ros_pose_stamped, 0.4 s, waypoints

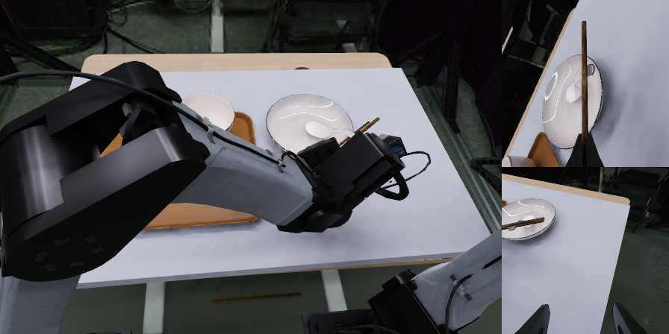R 227 -453 117, 79 32 -53, 37 -93 0, 60. L 278 -202 74, 81 -30 -51, -59 -44 -67, 4. Camera -84 -6 550, 59 -10 -80, -10 -99 5
right_pose: {position: {x: 0.2271, y: -0.4534, z: 0.1172}, orientation: {x: -0.859, y: -0.166, z: -0.476, w: 0.094}}
right_gripper: {position: 0.0600}
left_pose: {position: {x: 0.2777, y: -0.2025, z: 0.0737}, orientation: {x: -0.701, y: 0.510, z: -0.480, w: 0.132}}
left_gripper: {position: 0.0041}

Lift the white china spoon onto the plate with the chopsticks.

right_pose: {position: {x: 0.2273, y: -0.4538, z: 0.1172}, orientation: {x: -0.858, y: -0.166, z: -0.477, w: 0.094}}
right_gripper: {position: 0.0592}
left_pose: {position: {x: 0.2757, y: -0.2026, z: 0.0557}, orientation: {x: -0.733, y: 0.494, z: -0.460, w: 0.085}}
left_gripper: {position: 0.0000}
